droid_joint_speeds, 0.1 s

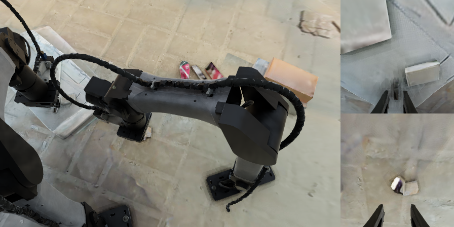R joints 49 104 77 -62 -1 -7, 215 33 72, -1 2 -100, 83 -56 -3, 38. L joints 5 109 90 -70 0 23, 359 249 102, 1 -1 -100, -31 -95 1, 21. Camera -2 15 697, 36 -13 -92, -31 -95 2

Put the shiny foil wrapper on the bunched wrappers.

[0.02, 0.00, 0.01, -0.03, 0.00, 0.01, 0.59, 0.00, -0.02, 0.04, -0.04, 0.00, 0.00, 0.77]
